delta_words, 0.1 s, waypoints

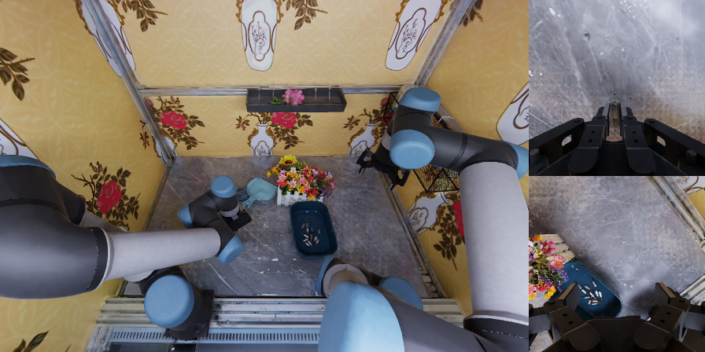R 350 562 446, 1 100 -1, 74 -1 -67, 85. L -139 828 416, 0 100 0, -83 0 -55, 10. Camera 880, -1 77 64, 100 2 0

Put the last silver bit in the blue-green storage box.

L right 3 up 2 away 1 tipaway 0 close 10
